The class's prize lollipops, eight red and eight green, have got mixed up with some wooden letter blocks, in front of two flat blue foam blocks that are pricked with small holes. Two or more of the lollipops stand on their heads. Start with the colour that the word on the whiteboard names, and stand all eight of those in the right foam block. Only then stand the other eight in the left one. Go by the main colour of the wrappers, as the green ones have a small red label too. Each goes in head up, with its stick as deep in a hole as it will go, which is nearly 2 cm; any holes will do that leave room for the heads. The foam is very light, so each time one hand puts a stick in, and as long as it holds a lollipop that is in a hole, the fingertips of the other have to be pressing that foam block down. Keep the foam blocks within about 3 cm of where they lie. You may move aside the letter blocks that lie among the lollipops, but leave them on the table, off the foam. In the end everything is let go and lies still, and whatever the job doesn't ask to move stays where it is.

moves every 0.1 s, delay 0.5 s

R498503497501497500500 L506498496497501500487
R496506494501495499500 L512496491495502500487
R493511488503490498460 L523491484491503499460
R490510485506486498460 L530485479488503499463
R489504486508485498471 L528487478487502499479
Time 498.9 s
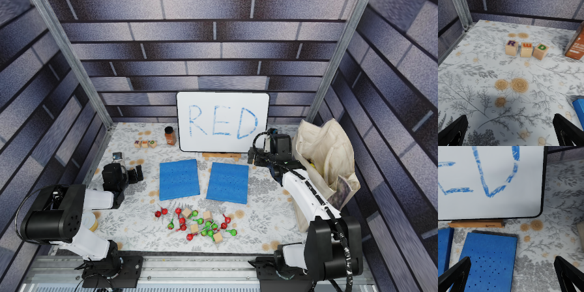C550 R541678380481564575597524504095 L395706381487549586599499516095

R488501488510483499460 L527490475484501499483
R487500490511482499460 L526496470481500500485
R485503488511481499473 L528497467479500500492
R488498492509485499491 L517498475485499500500
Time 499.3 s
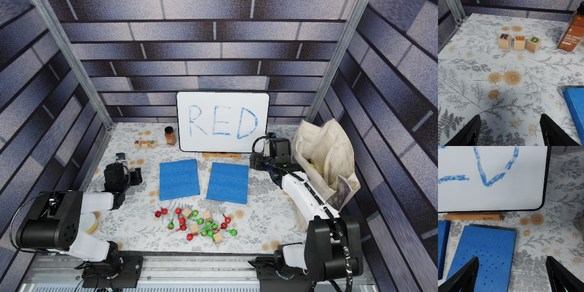C550 R540684376479567572597523507066 L401705378491554584599500511057

R487498492510485499492 L515497474485498500500
R487498491511484499500 L518496472484499500500
R486504486510482499500 L528488470483500500500
R489500491509486499500 L519487479488499500500
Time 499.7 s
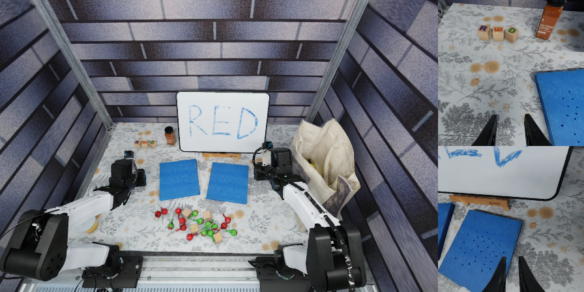C550 R538689371470565570595521521012 L412700371497564577600499504032

R489499491509485499500 L516489476487498500500
R488500490510484499500 L517492472485499501500
R486505485510482499500 L525489469483500501500
R488502489509485500500 L518492477488500501500
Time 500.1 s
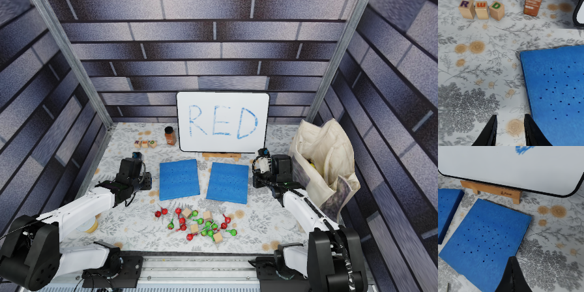C550 R535693366462563568592518535000 L421699364500576565600499501031

R488500490509485500500 L516495475486499502500
R487500490510484500500 L518496471484499502500
R486505485510482499500 L528490469482501501500
R488503488508485500500 L519492476487500500500
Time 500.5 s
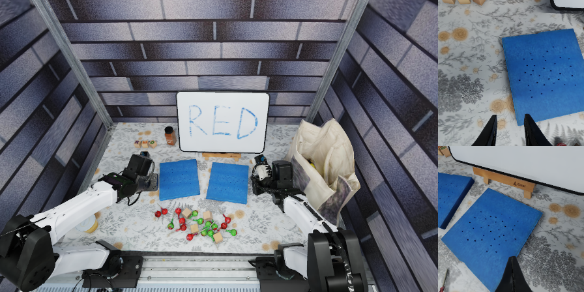C550 R532698362455562564587515547000 L430695358504583556600498497031

R489502489508485500500 L517493474485499500500
R488502490509485500500 L519494470483500501500
R488507486508484499500 L528490468482502501500
R490506488506487500500 L520492474486501501500
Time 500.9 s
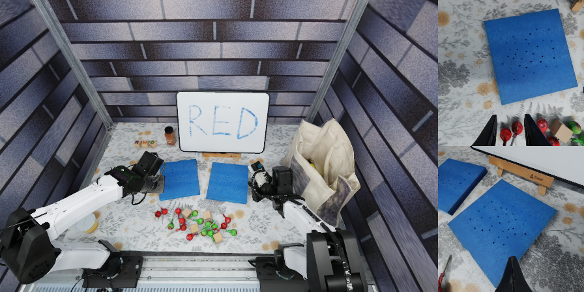C550 R530702358447560560580511559000 L438692351505589544600498493031

R491502492505489500500 L514494475486500501500
R492499495505491501500 L511495476487499502500
R493499495504492501500 L514493477488500502500
R493500495503493502500 L513494479489500502500
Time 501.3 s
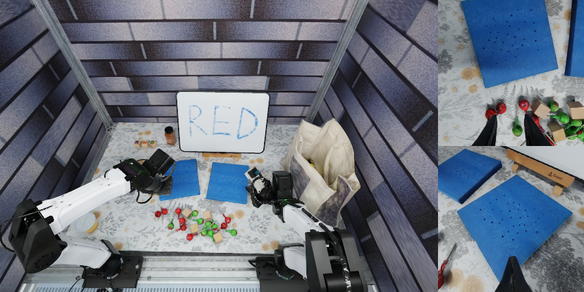C550 R527705354441558556572507569000 L447689345507594532599496490031

R494500495503494502500 L508495482490500502500
R495500496502495502500 L505496485492499502500
R495499497502496502500 L503496487493499502500
R496498498502496502500 L503496488494499502500
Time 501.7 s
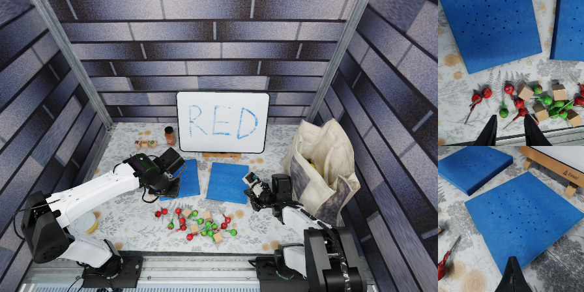C550 R525707352437558552566503575000 L455687339509597521599494488031

R496497498502496502500 L504496489494500502500
R496498497501497502500 L504496489494500502500
R496498497501497502500 L504496489494500502500
R497498498 L502497491495499502500
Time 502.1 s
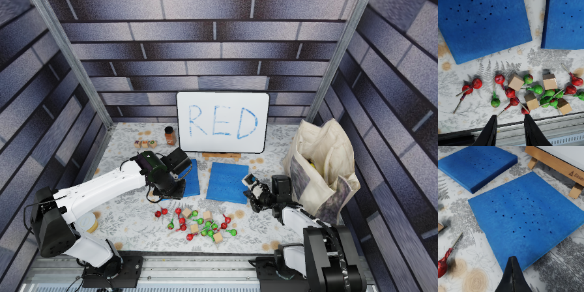C550 R525707351436557551564502577000 L459686335509599514599492487031

R498498499 L499498493496499502500
L497499494497499502500
L497499495498499502500
L497498496498499502500
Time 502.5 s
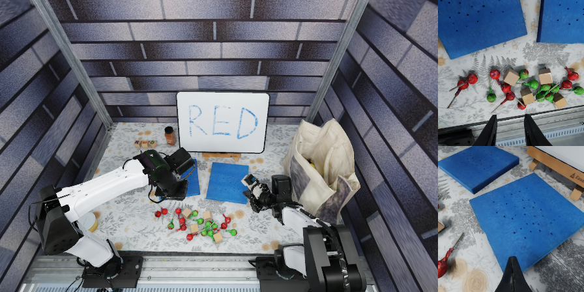C550 R524707351435557551563502578000 L461685334510599510599492486031

L497498496498499502500
L497498497
L498499498
L499500498
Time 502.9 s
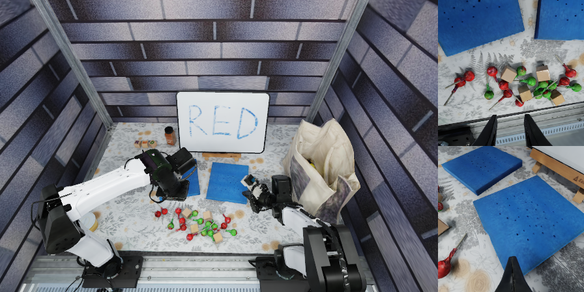C550 R524707350433555550561502579000 L462685333510599507599491486031

hold
hold
hold
hold
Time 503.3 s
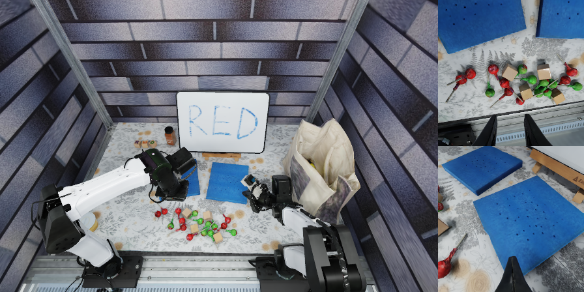C550 R524707350433555550561502579000 L461684332509599506599492487031

R500510503 L499505502499498501500
R499519506 L498510503498495501500
R499526507 L494521505495490502500
R498524508 L491531507493485502500
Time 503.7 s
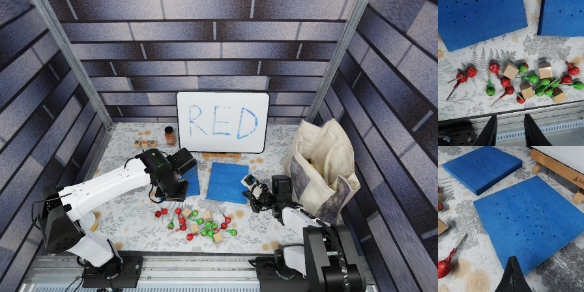C550 R524707350433555550561502579000 L461684331508600506599493487031

R499514509505500500500 L487540509492481503500
R499506509506501500500 L487542509492480503500
R500502506505501500500 L491534508494483501500
R501504502 L493528507495485500504
R502506500 L494523507496487500500
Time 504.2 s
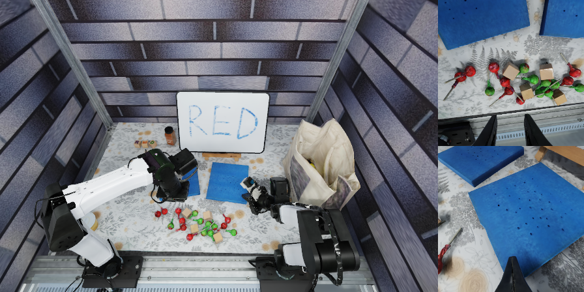C550 R524715350433558547561506579000 L461687332507600503599494492031

R503507498 L493521505496488501500
R504508497 L493520503496490501500
R504509496 L493517502496492501500
R504509496498501498500 L493514501497493501500
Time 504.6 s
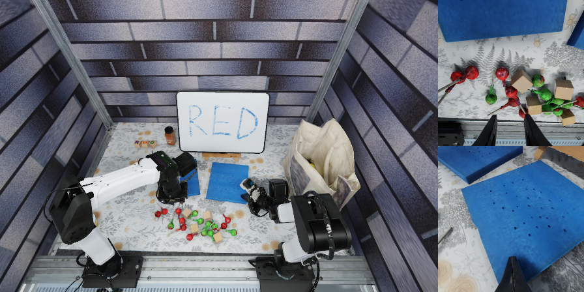C550 R523717352433555549560503580000 L458698334503600496600497510032

R505511496497502498500 L492514501497494501500
R505512495497502498500 L492514500497494502500
R506514494496502498500 L491515500496494502500
R506514494496502497500 L492514499496494502500
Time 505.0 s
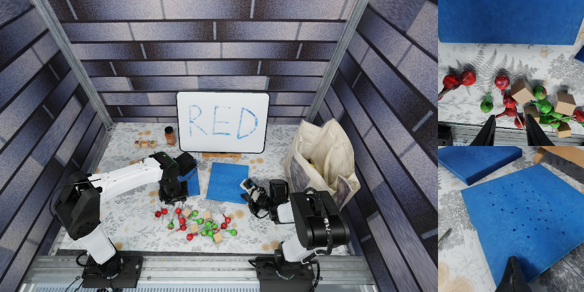C550 R523717353432553550560501580000 L458703336504600493598498520035

R506514494495502497500 L492511498497496501500
R506514494495503496500 L493508498498497501500
R506514494495503496500 L493507497498498501500
R506514494494503496500 L493506498
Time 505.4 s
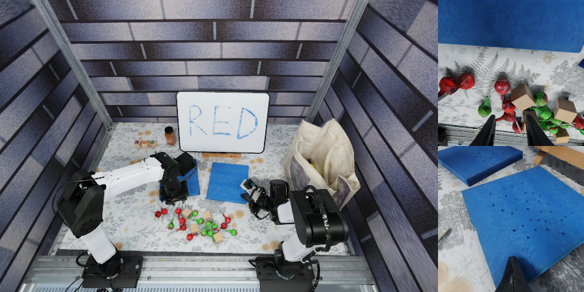C550 R523717353431552551559501580000 L457705337504600492597498525035

R506515494494503496500 L493506498
R506514494494503497500 L494505498
R505513494494503497500 L496503498
R505513494494503497500 L498502499
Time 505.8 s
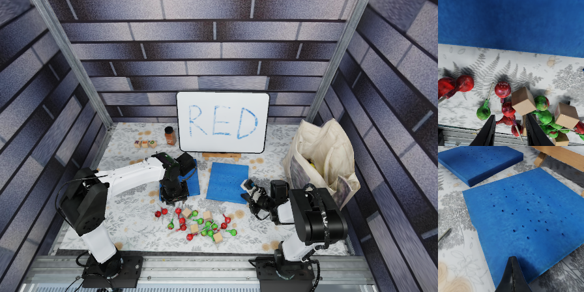C550 R523717353430551551559500581000 L457707338504599491596499527035

R505513494494503497500
R505513494494503497500
R505513494494503497500
R505512494494503497500
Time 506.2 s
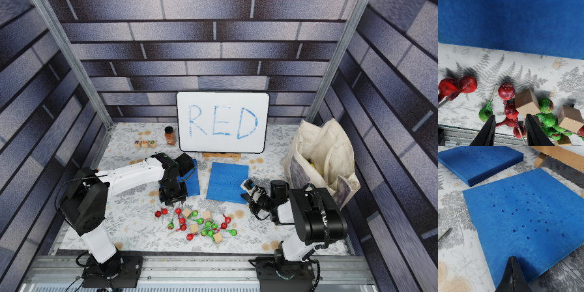C550 R523717353430550551558500581000 L455708337503599489596500528035

R505512494494503497500
R505512494494503497500
R505512494494503497500
R505512494494503497500
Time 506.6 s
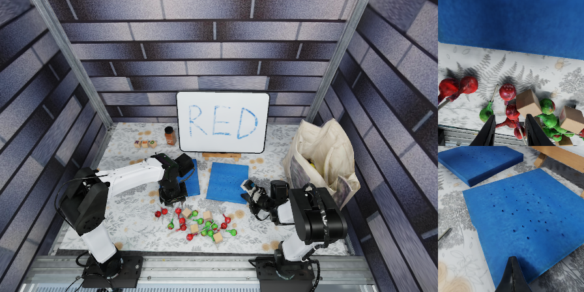C550 R523717353430550551558499581000 L455708337503599489596500529035

R505512494494503497500
R505512494494503497500 L499510499501501500500
R505512494494503497500 L498517499502501501500
R505512494494503497500 L498518499
R505512494494503497500 L501516502503501500500
R505512494494503497500 L503514504503501500500
R505512494494503497500 L502513504503501500500
R505512494494503497500 L502512503
R505512494494503497500 L502510503
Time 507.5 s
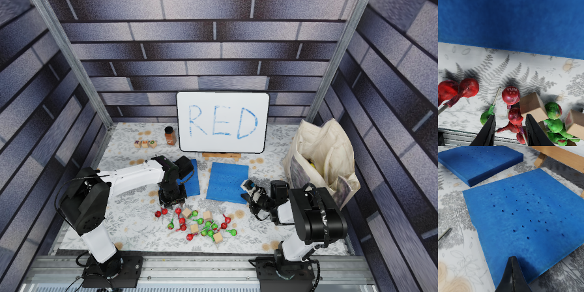C550 R523717353430550551558499581000 L454712336502599488596501529035

R505512494494503497500 L502509503
R505512494494503497500 L502509502
R505512494494503497500 L501509501
R505512494494503497500 L501507502
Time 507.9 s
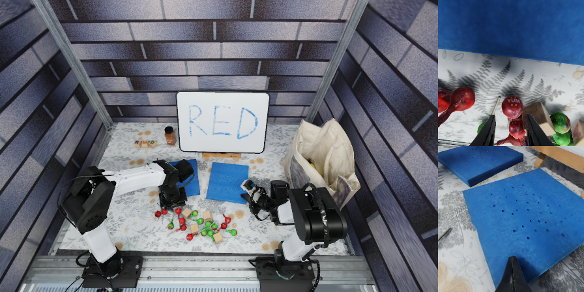C550 R523717353430550551558499581000 L454716336503599489596501529035

R505512494494503497500 L501504502
R505512494494503497500 L502502502
R505512494494503497500
R505512494494503497500
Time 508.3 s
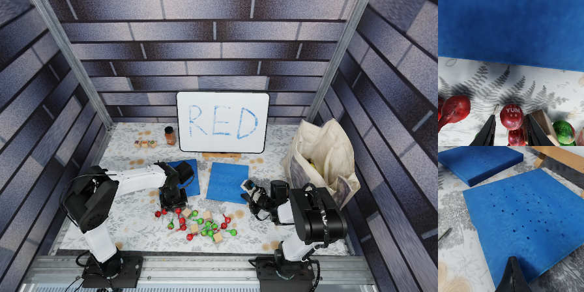C550 R523717353430550551558499581000 L454719336503599489596500529035

R505512494494503497500
R505512494494503497500
R505512494494503497500 L500500500501501501466
R505512494494503497500 L501500500501501500466
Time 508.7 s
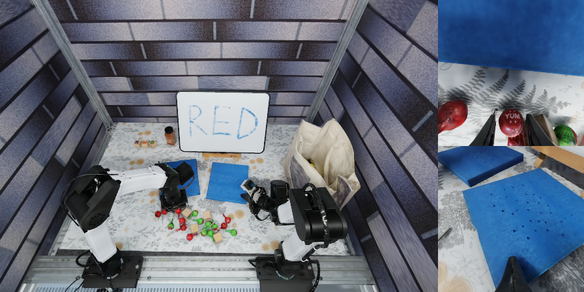C550 R523717353430550551558499581000 L454720336503599490596500529035

R505512494494503497500 L501500500500501500477
R505512494494503497500 L501500500500500500477
R505512494494503497500 L501500500500500500477
R505512494494503497500
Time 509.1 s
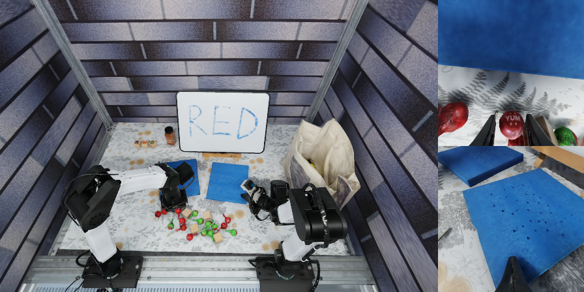C550 R523717353430550551558499581000 L454721336502600491596500529029

R505512494494503497500
R505512494494503497500
R505512494494503497500
R505512494494503497500
R505512494494503497500
R505512494494503497500
R505512494494503497500
R505512494494503497500
R505512494494503497500
R505512494494503497500
R505512494494503497500
R505512494494503497500
R505512494494503497500 L500493500
R505512494494503497500 L500488500
R505512494494503497500 L501472501502501499490
R505512494494503497500 L502459502504502498490
R505512494494503497500 L505452504510506496490
R505512494494503497500 L508450506516509494490
R505512494494503497500 L511457508520512493490
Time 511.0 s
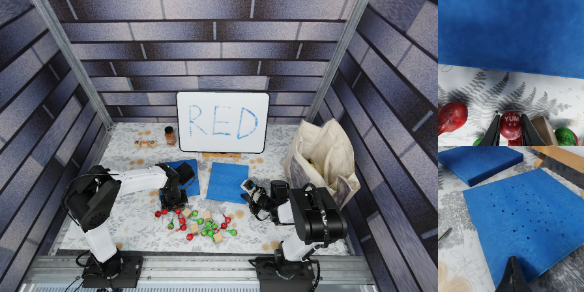C550 R523717353430550551558499581000 L454721336502600491596501529024

R505512494494503497500 L514463512521514493490
R505512494494503497500 L517468516523515493490
R505512494494503497500 L521470520524515492490
R505512494494503497500 L525471523526516492490
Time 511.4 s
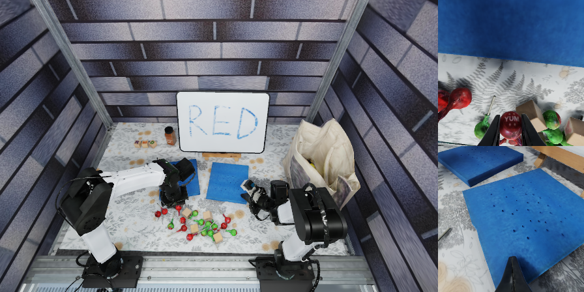C550 R523717353430550551558499581000 L456712338504600495596497527024

R505512494494503497500 L527471525527516491490
R505512494494503497500 L530472528527516491490
R505512494494503497500 L532471530528515490490
R505512494494503497500 L536470532529515489490
